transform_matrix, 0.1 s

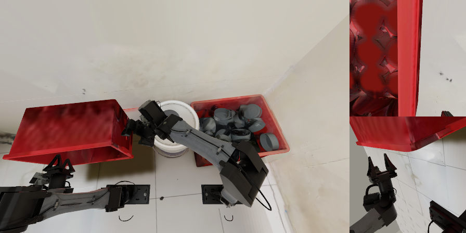R 225 191 164, -14 80 -59, -18 -60 -78, 92. L 154 560 49, 94 29 -17, 16 5 99, 61. Camera 52 5 728, 44 0 -90, 0 -100 0
right matrix: 0.974 -0.181 -0.136 0.225 -0.001 -0.604 0.797 0.191 -0.227 -0.776 -0.588 0.164; gripper: 0.092
left matrix: -0.292 0.163 0.943 0.154 0.956 0.050 0.288 0.560 0.000 0.985 -0.170 0.049; gripper: 0.061

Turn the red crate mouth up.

right matrix: 0.974 -0.182 -0.137 0.225 -0.001 -0.604 0.797 0.192 -0.228 -0.776 -0.589 0.164
left matrix: -0.291 0.164 0.943 0.154 0.957 0.049 0.287 0.560 0.001 0.985 -0.171 0.048; gripper: 0.060
